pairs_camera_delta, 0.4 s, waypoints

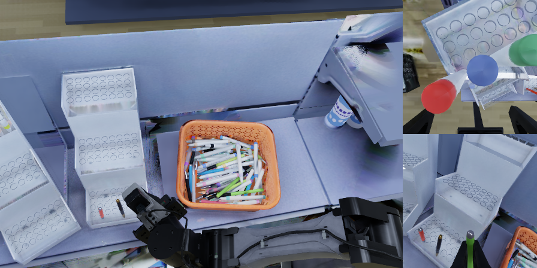R -125 127 734, -57 -56 60, 75 -65 11, 8. L -467 60 608, -16 10 98, 98 -13 17, 92. Camera 893, 9 -52 -85

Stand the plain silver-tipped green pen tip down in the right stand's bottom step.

R: position x=+9 y=-11 z=-11 rotation rx=-2.4 ry=-17.8 rz=+24.0 grip=-8 | L: position x=+0 y=+0 z=+0
